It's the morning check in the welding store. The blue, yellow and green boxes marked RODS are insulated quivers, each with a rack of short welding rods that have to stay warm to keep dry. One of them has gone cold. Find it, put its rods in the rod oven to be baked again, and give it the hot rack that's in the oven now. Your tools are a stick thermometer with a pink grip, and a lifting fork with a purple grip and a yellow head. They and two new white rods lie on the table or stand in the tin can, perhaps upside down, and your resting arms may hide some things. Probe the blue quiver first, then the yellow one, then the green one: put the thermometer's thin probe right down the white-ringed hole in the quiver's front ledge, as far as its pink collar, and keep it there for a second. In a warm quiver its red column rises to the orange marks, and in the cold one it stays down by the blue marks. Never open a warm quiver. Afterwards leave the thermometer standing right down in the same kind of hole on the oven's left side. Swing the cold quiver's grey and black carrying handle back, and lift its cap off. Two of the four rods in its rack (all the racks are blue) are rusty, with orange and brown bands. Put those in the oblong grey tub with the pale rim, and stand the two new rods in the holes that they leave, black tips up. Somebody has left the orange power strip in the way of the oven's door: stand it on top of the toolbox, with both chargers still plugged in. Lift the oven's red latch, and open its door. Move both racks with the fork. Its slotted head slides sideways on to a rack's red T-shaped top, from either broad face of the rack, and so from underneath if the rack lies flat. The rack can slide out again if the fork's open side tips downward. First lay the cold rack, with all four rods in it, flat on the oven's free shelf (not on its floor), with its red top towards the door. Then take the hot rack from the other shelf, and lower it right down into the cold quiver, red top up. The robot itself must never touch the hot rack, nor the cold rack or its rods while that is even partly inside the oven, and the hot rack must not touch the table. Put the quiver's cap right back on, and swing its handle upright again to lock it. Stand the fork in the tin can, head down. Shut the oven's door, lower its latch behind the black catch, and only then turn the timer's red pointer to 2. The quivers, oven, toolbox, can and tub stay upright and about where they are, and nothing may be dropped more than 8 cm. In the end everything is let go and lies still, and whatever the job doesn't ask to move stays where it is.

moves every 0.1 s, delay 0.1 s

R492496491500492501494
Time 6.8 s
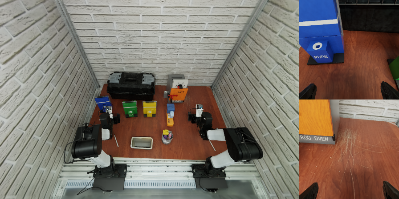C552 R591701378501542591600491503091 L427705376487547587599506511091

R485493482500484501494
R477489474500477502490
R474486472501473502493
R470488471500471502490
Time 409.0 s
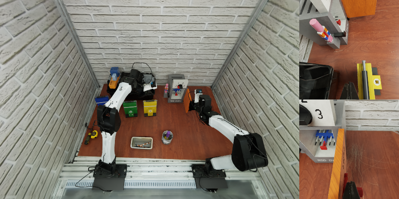C552 R581677389499550587600499502000 L505667398568569522507525403000

R467493505
R469493509
R471493510
R472492514
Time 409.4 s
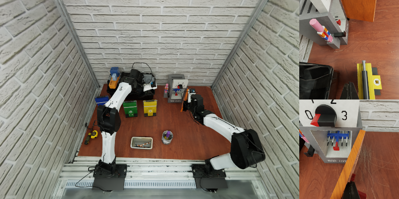C552 R570677390499550587600498502000 L505667398568569522507525403000

R472492516
R473492519
R473493520501501502500
R475492523
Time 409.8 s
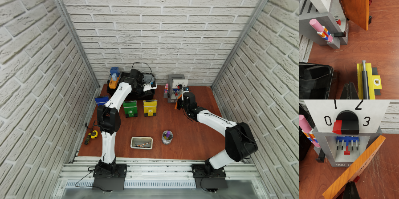C552 R561677394499550587600498502000 L505667398568569522507525403000

R476492525
R481498524
R484503521500500500500
R488503520
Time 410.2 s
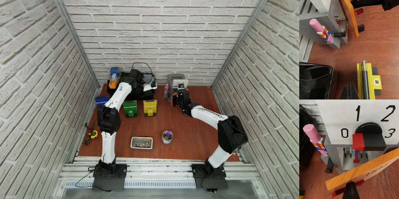C552 R555678401499550587600499501000 L505667398568569522507525403000

R488498522
R492493517
R495491510
R497492505
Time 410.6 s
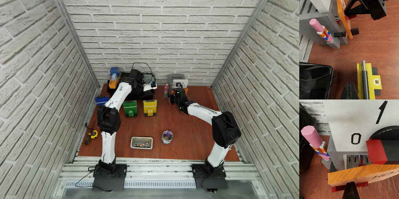C552 R552680406500551586600498501000 L505667398568569522507524403000

R498492505
R498482501
R499472498
R500464495
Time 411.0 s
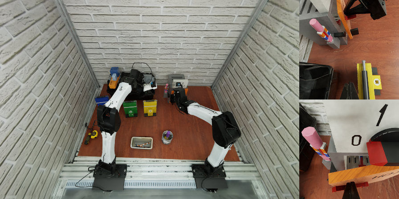C552 R552679406500551586600498502000 L505667398568569522507524403000

R501458491
R502462492
R502471494
R503484496
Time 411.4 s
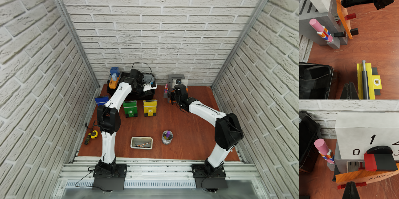C552 R551671405499550586600498502000 L505667398568569522507524403000

R503491497
R502490497
R502488498
R501488499
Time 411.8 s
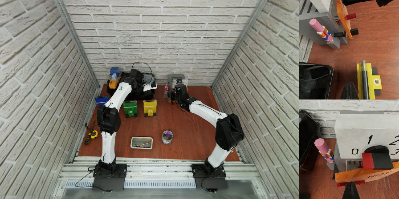C552 R551671404500552586600498502000 L505667398568569522507524403000

R500490500
R500495501
hold
hold
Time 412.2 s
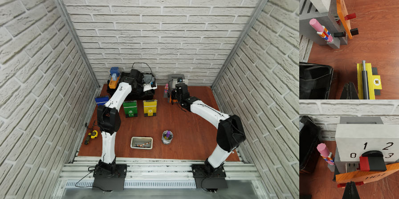C552 R552668404499550587600498501000 L505667398568569522507524403000

hold
R502510489502496499521
R504517481504492498521
R505522475505490498516
R502518479506489498500
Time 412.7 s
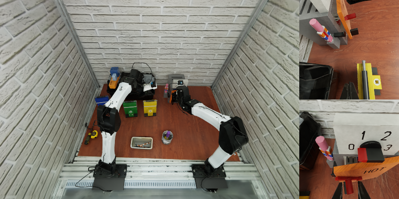C552 R553671400498549587600497504021 L505667398568569522507524403000

R499508489507491500500
R498507495507492500515
R498508498506492500515
R499511498505493499508
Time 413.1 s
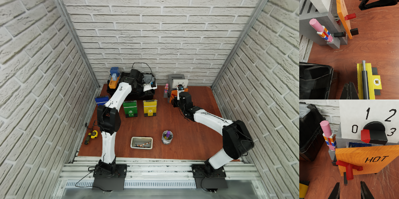C552 R553676395491545589599496512036 L505667398568569522507524403000

R501512498504494499500
R502510499504494499500
R503511499504495499500
R503512499503495499500
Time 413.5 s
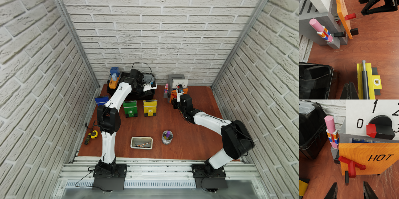C552 R553678394488543589599495516036 L505667398568569522507524403000

R503512499503495499500
R502510499502496499500
R502509500501497499500
R502508500
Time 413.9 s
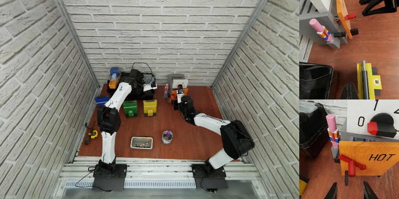C552 R553679394485540590598494519036 L505667398568569522507524403000

R502509499
R503510499
R503511499
R503510499
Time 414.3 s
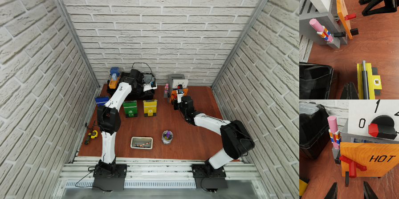C552 R553679394484540590598494520036 L505667398568569522507524403000

R502508499
R500506500
R500504500
R500504500
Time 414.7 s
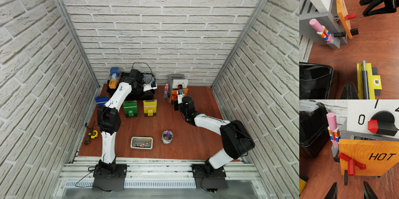C552 R553680394483540590598493521036 L505667398568569522507524403000

R500504500
R500503500
R501503500
hold
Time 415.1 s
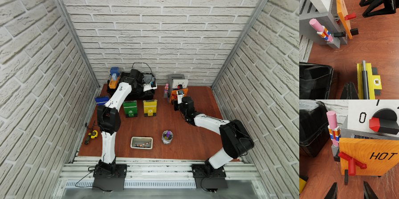C552 R553681394483540590598493521036 L505667398568569522507524403000

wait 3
R500503507
R500507514
R500505513
R498496511
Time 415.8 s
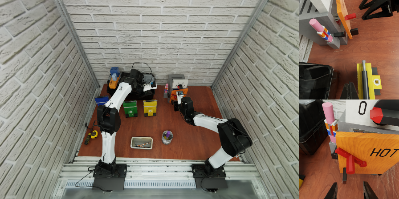C552 R554686395485543589598493520036 L505667398568569522507524403000

R495484508504500501500
R495481507505500502500
R495483506504500501500
R495485505504499501500
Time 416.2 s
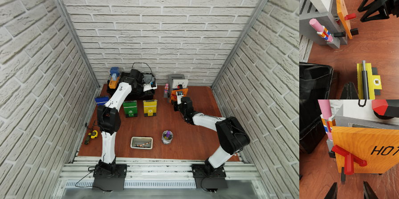C552 R555687396485544589598493520036 L505667398568569522507524403000

R496487505503499501500
R498491503
R498498507
R497503512
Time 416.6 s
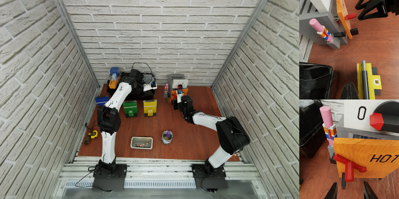C552 R554683398485541590598493520036 L505667398568569522507524403000

R496507516
R496512517
R499511512
R501507507
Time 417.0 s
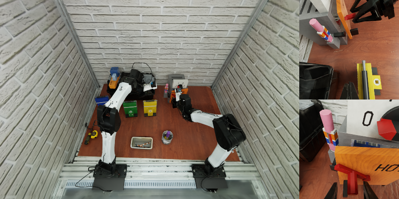C552 R552685402484541590598493521036 L505667398568569522507524403000

R502503503
R502502502500500500495
R502502502500500500495
R502502502500500500494
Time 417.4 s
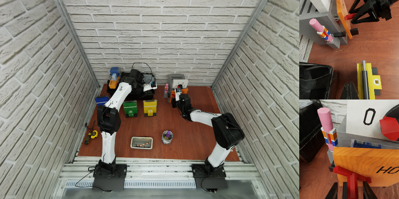C552 R552685403484541590598493521033 L505667398568569522507524403000

R501503501500500500494
R500502500500500500494
R500501500500500500494
R500501500500500500494
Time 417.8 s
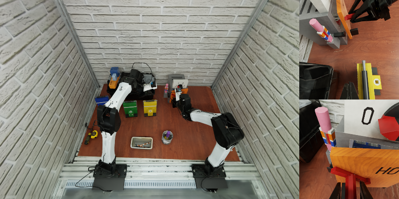C552 R552685403484541590598493520025 L505667398568569522507524403000

R500501499500500500494
R500501499500500500494
R500501499500500500494
R500502499499500500494
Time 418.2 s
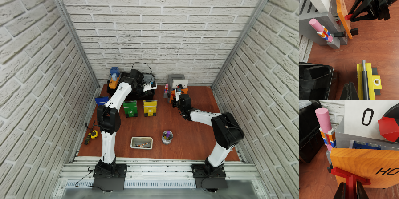C552 R552685404484540590598493521016 L505667398568569522507524403000

R500502499499500500495
R500502499499500500495
R500502499499500500495
R500502499499500500495
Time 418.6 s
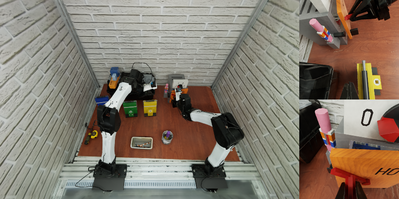C552 R553685404484540590598493520014 L505667398568569522507524403000

R500502499499500500507
R500502499
R500502499
R500502499
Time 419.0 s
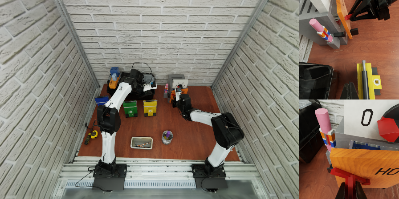C552 R553685404484540590598493520014 L505667398568569522507524403000

R500502499
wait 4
R500502499
R499502503499504500500
R498502506499508500500
R498502509499511501500
R499502511499513500500
R501502510500511500500
R501502509500511500500
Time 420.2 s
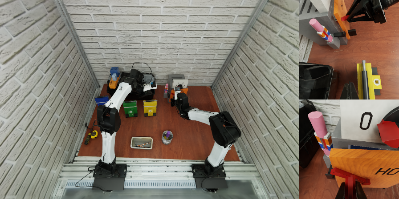C552 R552685406492541591599494512014 L505667398568569522507524403000

R500502509500511500500
R500501509500511500500
R501502507500508500500
R502502504500505500500
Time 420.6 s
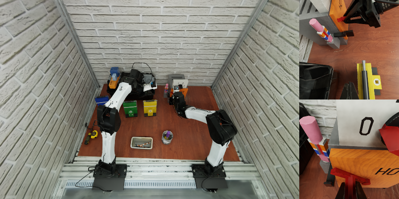C552 R551685408500540591600494503014 L505667398568569522507524403000

R502502502
R501502502
R501502502
R501502502
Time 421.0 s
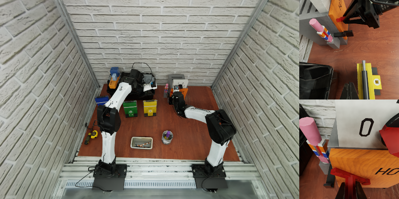C552 R551685409501541591600494501014 L505667398568569522507524403000

R501502501
R501502501
R501501501
R501501501
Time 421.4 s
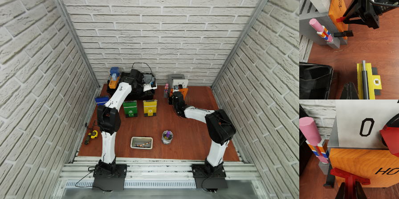C552 R551685409502541591600493501014 L505667398568569522507524403000

R501501501
hold
hold
hold
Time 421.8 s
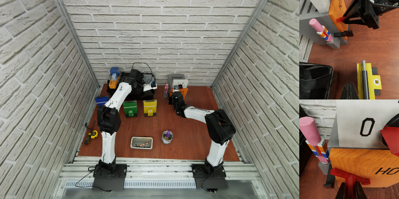C552 R551685409503541591600493500014 L505667398568569522507524403000

R498503501500500495500
R498504501500500489500
R498506501500500485500
R498506501500500483500
R497507501500500482500
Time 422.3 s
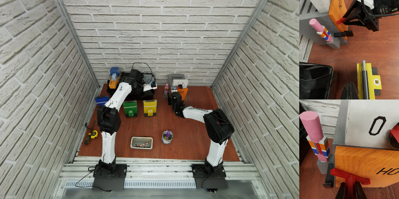C552 R550686409507540591599483500014 L505667398568569522507524403000

R497507501500500481500
R499505501500500487500
R500503501500499492500
R499501500500499497500
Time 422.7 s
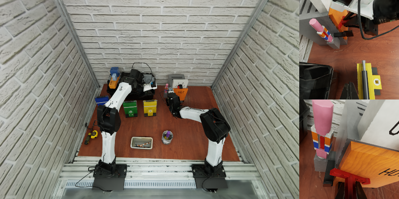C552 R550687409515538591594466499014 L505667398568569522507524403000

R498501500
hold
hold
hold
hold
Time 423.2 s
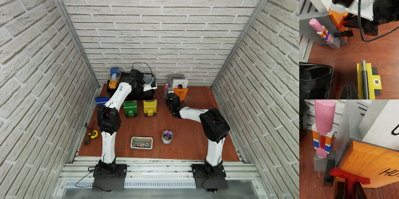C552 R550688409516538591594465499014 L505667398568569522507524403000

R498503500500498493500
R498505500500499486500
R498507500500499481500
R499507500499500478500
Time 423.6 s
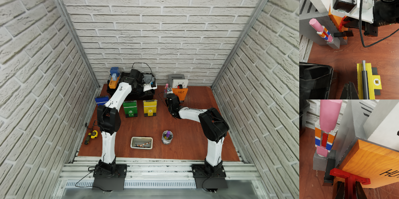C552 R549689409519536591589455499014 L505667398568569522507524403000

R500508500499500477500
R500508500499500476500
R501508500499500476500
R501508500499500476500
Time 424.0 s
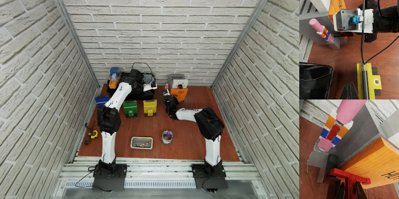C552 R549691409527531591576435499014 L505667398568569522507524403000

R501505500499500483500
R500503500499500490500
R500503500499499494500
R500503500498499496500
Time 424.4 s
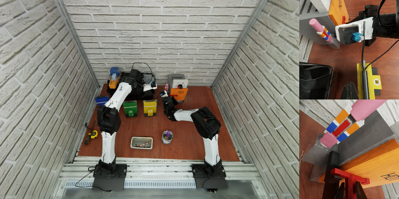C552 R549691409531527591569427498014 L505667398568569522507524403000

R500503500498499496500
R499503500498499497500
R499503500498499497524
R499503500498499497524
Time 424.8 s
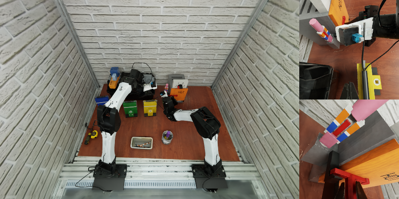C552 R549692409531526591568426498019 L505667398568569522507524403000

R499500500498499498515
R500491500
R500489500
R500490500
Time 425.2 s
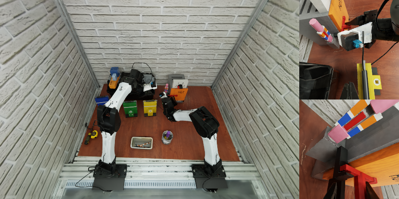C552 R549695409531529591565424502038 L505667398568569522507524403000

R497485492
R495482485
R495480482502500502500
R496485483502501502500
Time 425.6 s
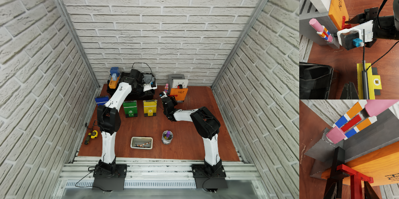C552 R548691407530528591565424502038 L505667398568569522507524403000

R498491484
R501496484
R503496484
R502493485501503501500
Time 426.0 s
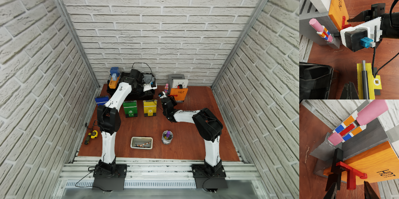C552 R546689404529529591565424503038 L505667398568569522507524403000

R501492486502503501500
R501492486502503501500
R502494485502502501500
R503495488502502501500
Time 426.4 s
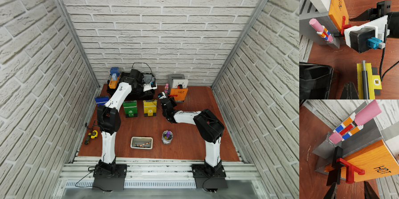C552 R545688401529529591565424503038 L505667398568569522507524403000

R504495491502503501500
R503495493502503502500
R503496494502503502500
R502496494502502502500
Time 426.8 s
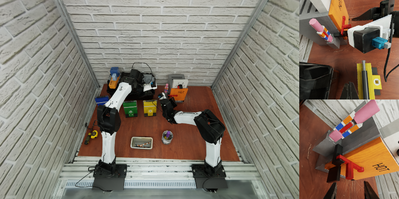C552 R546688400530529591565424503038 L505667398568569522507524403000

R502495495502502502500
R502496495
R502497497
R502500498
